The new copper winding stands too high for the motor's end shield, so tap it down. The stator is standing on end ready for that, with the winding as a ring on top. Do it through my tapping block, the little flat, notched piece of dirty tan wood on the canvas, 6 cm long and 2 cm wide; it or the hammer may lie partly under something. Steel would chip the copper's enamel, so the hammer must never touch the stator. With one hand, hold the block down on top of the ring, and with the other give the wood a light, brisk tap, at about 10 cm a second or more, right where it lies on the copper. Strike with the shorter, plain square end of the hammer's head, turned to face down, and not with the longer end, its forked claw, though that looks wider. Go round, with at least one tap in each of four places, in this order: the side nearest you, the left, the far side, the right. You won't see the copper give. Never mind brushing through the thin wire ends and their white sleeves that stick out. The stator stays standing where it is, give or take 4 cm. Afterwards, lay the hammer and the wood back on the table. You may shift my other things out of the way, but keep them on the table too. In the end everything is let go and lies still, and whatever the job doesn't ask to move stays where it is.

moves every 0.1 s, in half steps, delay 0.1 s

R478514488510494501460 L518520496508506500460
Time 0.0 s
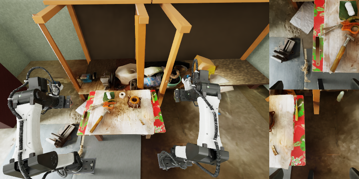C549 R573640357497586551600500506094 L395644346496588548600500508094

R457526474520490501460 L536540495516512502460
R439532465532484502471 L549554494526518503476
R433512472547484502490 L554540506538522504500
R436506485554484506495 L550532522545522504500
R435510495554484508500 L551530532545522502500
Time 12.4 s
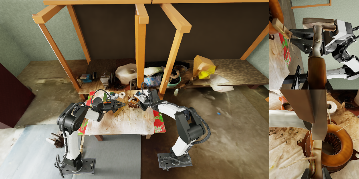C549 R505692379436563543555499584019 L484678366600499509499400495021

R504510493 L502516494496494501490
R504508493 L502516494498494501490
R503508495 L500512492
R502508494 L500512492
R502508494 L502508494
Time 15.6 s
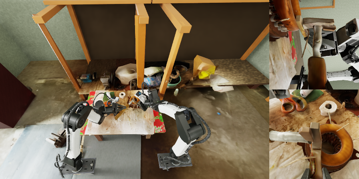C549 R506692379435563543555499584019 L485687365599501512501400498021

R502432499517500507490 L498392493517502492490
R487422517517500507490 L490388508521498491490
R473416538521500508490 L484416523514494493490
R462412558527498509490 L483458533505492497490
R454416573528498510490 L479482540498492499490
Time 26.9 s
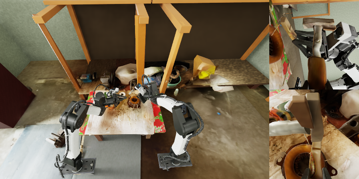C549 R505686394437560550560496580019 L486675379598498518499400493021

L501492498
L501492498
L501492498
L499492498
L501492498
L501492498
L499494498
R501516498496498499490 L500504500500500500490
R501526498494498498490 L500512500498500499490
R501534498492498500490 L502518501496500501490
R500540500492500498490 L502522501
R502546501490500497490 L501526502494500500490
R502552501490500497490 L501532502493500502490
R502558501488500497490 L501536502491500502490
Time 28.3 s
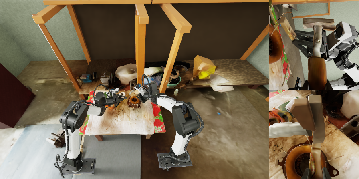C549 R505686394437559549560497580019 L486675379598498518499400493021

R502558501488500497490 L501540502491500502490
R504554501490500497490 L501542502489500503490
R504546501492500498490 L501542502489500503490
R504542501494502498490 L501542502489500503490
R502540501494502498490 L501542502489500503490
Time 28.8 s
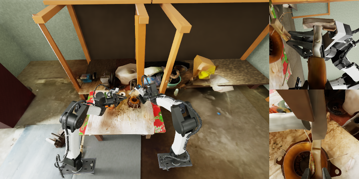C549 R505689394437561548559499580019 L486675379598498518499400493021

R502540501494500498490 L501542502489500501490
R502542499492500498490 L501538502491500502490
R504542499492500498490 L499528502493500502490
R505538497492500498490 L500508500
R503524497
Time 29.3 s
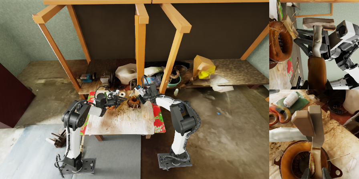C549 R505692394437562547560500580019 L486680380598500518500400498021

R502510499
R501510496
R501510496
R501508496
R501508496
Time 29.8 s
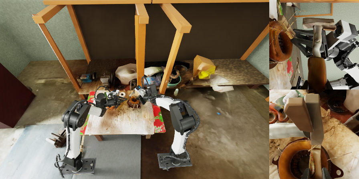C549 R505693395437562547559500580019 L486680380598500518500400498021

R503508497
R503508497
R503508497
R501508496
R501508496
R503508497
R503508497
R501508496
R501508496
R503506497
R501506496
R501506496
R503506497 L499526502494500500490
R503506497 L499554502487500503490
R501506496 L499580502482500506490
R501506496 L499602502476500506490
R501506496 L500548500489500503490
R503506497 L500496500498500499490
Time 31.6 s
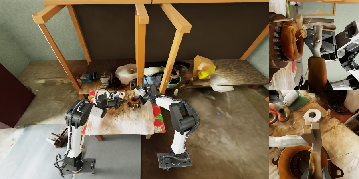C549 R505693395436561547559500580019 L486687380598502518502400501021

R502506499 L500480500498500499490
R501468498508500502490 L499436498509500496490
R501430498517500505490 L498394493519500492490
R514432487515502504490 L508394484520502493490
R526434478516504502490 L517418475517506492490
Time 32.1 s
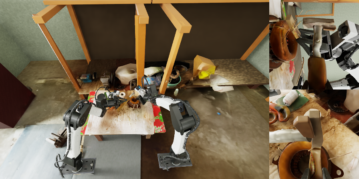C549 R505693394437562547560500580019 L486680379598500518500400497021

R530436479516504502490 L524460473507508496490
R522436494517502505490 L517488482
R518438501517502505490 L512494485
R514438502520502503490 L509494488501502498490
R516440500520502503490 L510494486501502498490
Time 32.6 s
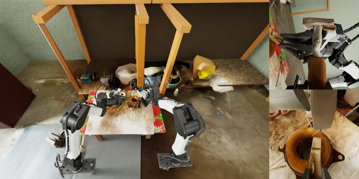C549 R510693389438564546561502579019 L490674376599497514498400492021

R517442498518500503490 L511492489501504498490
R516444500518500503490 L511492489
R516444500518500503490 L509492490
R515446500518500503490 L509494490501502498490
R512446503520500503490 L506492493
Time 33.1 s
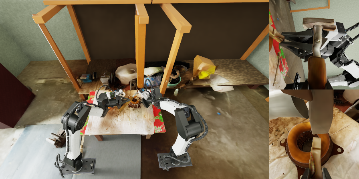C549 R512692386439564547562502578019 L493674373599498511498400493021

R507446506520500503490 L501492496
R504446509520500503490 L498492499
R503446511520500503490 L498492499
R503446511520500503490 L498492499
R503446511520500503490 L498492499
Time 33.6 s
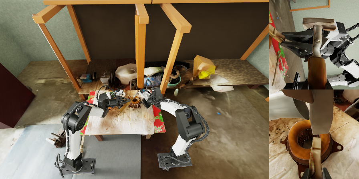C549 R513692385440564547562502578019 L493674373599498511498400493021

R501446513517500505490 L498490499
R498450516517498505490 L499490502
R496462515514498504490 L499490502
R494474513510498503490 L499490502
R493478513507498504490 L500492500
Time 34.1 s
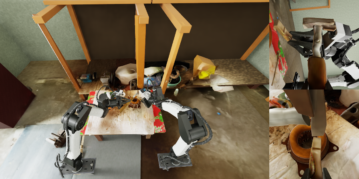C549 R514689385440562550562498578019 L493674373599497511498400494021

R493478513507498504490 L500494500
R494478513507498504490 L500494500
R495480511507498504490 L500496500
R494486509505500503490
R495492503
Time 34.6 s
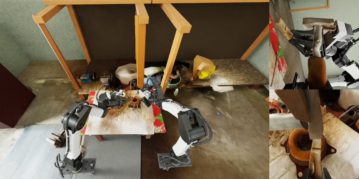C549 R514687387439561551562497578019 L493674373599497511498400493021

R496496501
R496496501
R496498499
R497500497
hold
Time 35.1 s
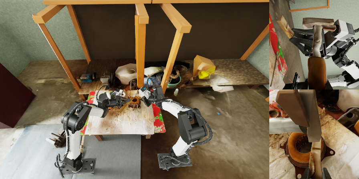C549 R514686387439560552562496578019 L493674373599497511498400493021

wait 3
R501514498496500499490 L499510502498500501490
R501524498492500498490 L501520502
R501532498490500497490 L501526502495500503490
R501536498488500497490 L501530504493500504490
R501542498488500497490 L501534504493500504490
R501548498486500496490 L503540505491500504490
R501554498485500496490 L503544505490500506490
R501558498483500495490 L503550505488500505490
R501552498485500496490 L503550505488500505490
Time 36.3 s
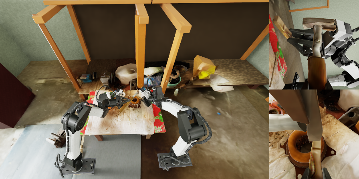C549 R514687387439560551562497578019 L493673373599497511497400493021

R501544498486500496490 L502550507488500505490
R501538498488500497490 L503550505488500505490
R501536498488500497490 L503550505488500505490
R501536498488500497490 L503550505488500505490
R501536498488500497490 L503550505488500505490
R501532496490500497490 L503542505490500506490
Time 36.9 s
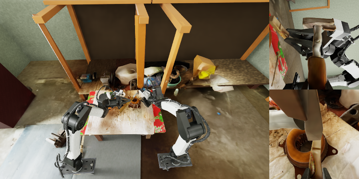C549 R513690388439562549562498579019 L493675373599497511498400494021

R502520494492500498490 L501526502495500503490
R502510494 L501510502
R502506494 L500504500
R502506494
R502506494
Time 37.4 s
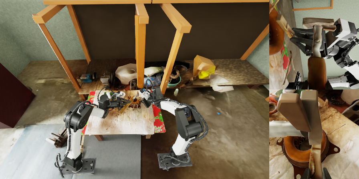C549 R513693388439563548562500579019 L493680373599499512500400498021

R501506496
R501506496
R501506496
R501506496
R501506496
R501506496
R503506497
R503506497
R503506497
R501506496
R501506496
R501506496
R501506496
R501506498
R501506498 L501530502493500504490
R502506499 L501558502486500507490
R502504499 L501586502479500509490
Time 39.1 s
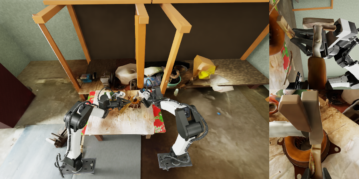C549 R513693387439564547562500579019 L493681373599500512500400498021

R502504499 L500598500475500510490
R501504498 L500536500491500504490
R501504498 L500500500491500502490
R501504498 L500480500494500500490
R502504499 L500478500
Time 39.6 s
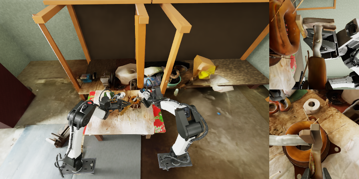C549 R513693387439564547562500579019 L493687374599501511501400499021

R502468499508500502490 L499438498503500497490
R502432499517500505490 L498398493512500493490
R501434498517500505490 L498402493513500491490
R500436500517500505490 L498416493515500491490
R498442506519500505490 L497448495508500494490
R497446510519500505490 L499464498
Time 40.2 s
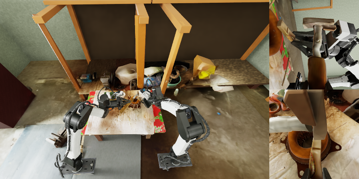C549 R514691386439565546562501579019 L493679373599499511500400495021

R497444512519500505490 L499466498
R497444512521500506490 L499466496
R497448512519500505490 L499466496
R497462512515500504490 L499470498
R497480512512500503490 L499480498
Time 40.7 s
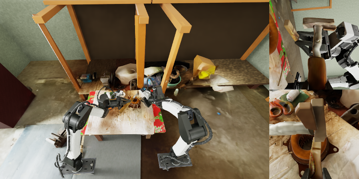C549 R514686386439562549562499579019 L493676373599498511499400495021

R499492510508500502490 L498492499
R498496506
hold
hold
hold
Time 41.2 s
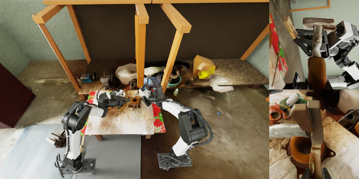C549 R513684387438559552562496579019 L493674373599497511498400494021

hold
hold
hold
hold
R502486476506506502490 L486500505513490507490
R504470453515512506490 L473496509524482511490
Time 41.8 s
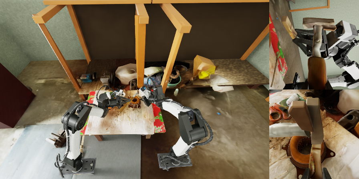C549 R514685387438559552562496578019 L493674373599497511498400493021

R508452438522516510490 L460494512535474517490
R501430440529518514490 L452496516539470523490
R500434454528518518490 L445506519542468528490
R501446463525520517490 L443518518541468532490
R502464468518520517490 L445528514538470535490
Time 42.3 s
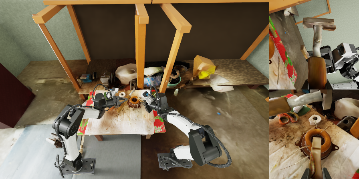C549 R515677373438547563567490574019 L487670373597501524508405470021

R502474468516520517490 L444534510537472539490
R503484466514520518490 L443536506537474541490
R503492466511522520490 L440536501536476543490
R502504469506520518490 L439542496535478547490
R502514476502520517490 L439546494533480548490
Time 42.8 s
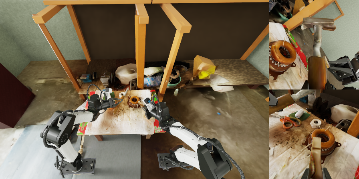C549 R515677362440538570573490568019 L477672373590511541532419451021

R503520482500520515490 L439554490530482551490
R501524482498520514490 L437560488527484553490
R500524484497520512490 L435566481527488555490
R500524484497520512490 L435568479524490556490
R502526486497518510490 L435570472522494558490
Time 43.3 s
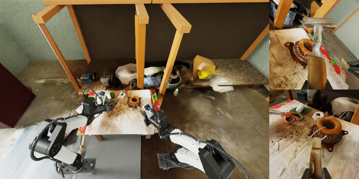C549 R514686355443538573578496563019 L466678370580525555558443442021

R502530486496518509490 L436572469520496559490
R503534490492516506490 L437572463517500560490
R502540492491516504490 L436574460517502562490
R504548493488516499490 L438576455513504561490
R505554489488514497490 L436578452510506563490
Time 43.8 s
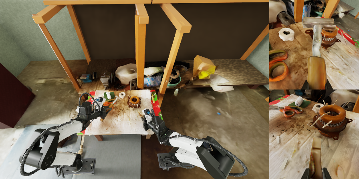C549 R513694350446541574581501559019 L454687365567540563574475438021

R506554493487512493490 L439584449505510559490
R509554496488512491490 L442588447501512558490
R508534502491510494490 L459570458497510543490
R508532500491508494490 L471570461489510534490
R508534500492506492490 L478566467485510525490
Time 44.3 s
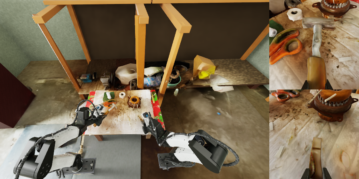C549 R514703348451550571583501556019 L444698357554555564576502435021

R509540498490506489490 L480568468482508522490
R509532498494506492490 L483562471481506516490
R506524500495506495490 L487564470478506513490
R506522500495506495490 L491564473475504508490
R506524500495506495490 L491564471473504507490
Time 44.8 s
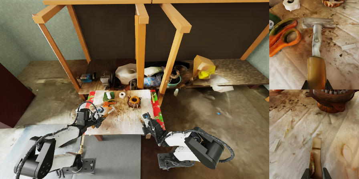C549 R515708347454555569583500555019 L442703355550561561573508432021

R506522500495506495490 L493562471476502506490
R506520500495504495490 L493556473476502504490
R506520500495504495490 L495554474478502505490
R506520500496504493490 L495552474478502505490
R506522500496504493490 L495550474479502503490
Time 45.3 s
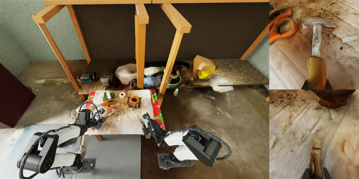C549 R516711346455558568583500555019 L441708354549566557573505432021

R506518500495504495490 L496544476481504503490
R506514502497504495490 L496540476483504502490
R504510501499504496490 L497534479485504502490
R504510501499504496490 L497532479485504502490
R504510501499504496490 L497532479485504502490
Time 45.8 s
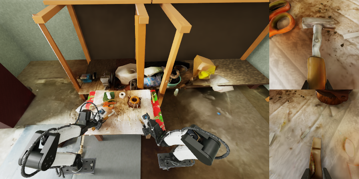C549 R516712346456559567583500555019 L441710353548568556573504432021

R504510501499504496490 L497532479485504502490
R503508503 L497528481485502500490
R503502503 L500518484490502499490
R501500504 L503508488494502498490
L504504491
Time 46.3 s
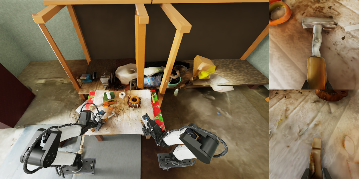C549 R517714346458560568584498554019 L440714352547571552573502432021

L503502495
L505500497
L504500499
hold
R498498499499500502528 L502500501500500500531
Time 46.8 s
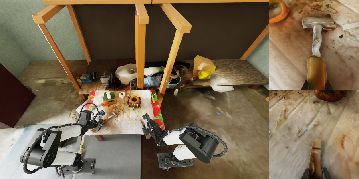C549 R517714346458560568584498554019 L440714351548572551572500431021

R498498499499500502528 L502498501500500500531
R498498499500500500522 L500498500500500500525
hold
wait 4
R497462505505500505500 L500464506506500500500
R494428509510500511500 L501428511513500497500
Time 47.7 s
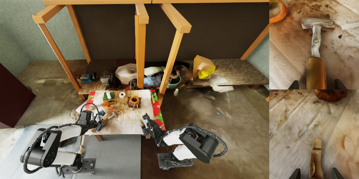C549 R516713346458560568584498554045 L440714350548572550572500431050

R494386509514500516500 L501384513524500496500
R497372505514500516500 L502356515528500495500
R505424497505500505500 L500400506518500496500
R511482490495500495500 L499454498
R511528489487500488500 L498500491493500502500
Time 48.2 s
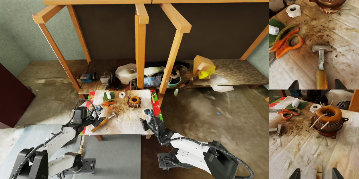C549 R514690349450542576584503554045 L441694353550561561572510431050

R511528490489500489500 L498506493493498502500
R505516495491500494500
R505512497493500494500 L498496501
R502508499 L497494503
L497492505
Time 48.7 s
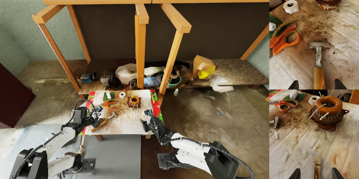C549 R515693347453548574584501554045 L441695352550563559572507431050

L498492508
R499496502 L498492508
L499494504
L497498503
L497498503
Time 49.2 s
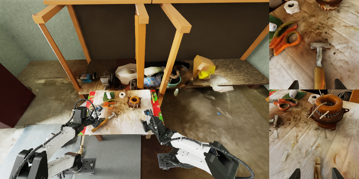C549 R515693347453549573584501553045 L441694352550563559572508431050

L498496501
L499496502
hold
hold
hold
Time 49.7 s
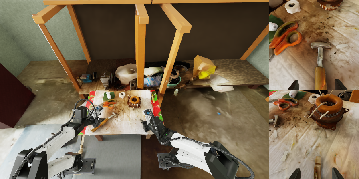C549 R515693347453549573584501553045 L440694352549563560573508432050

hold
hold
hold
hold
hold
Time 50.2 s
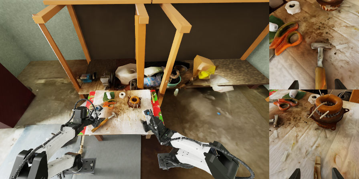C549 R515693347453549573584501553045 L440694352549563560573508432050

hold
hold
hold
hold
hold
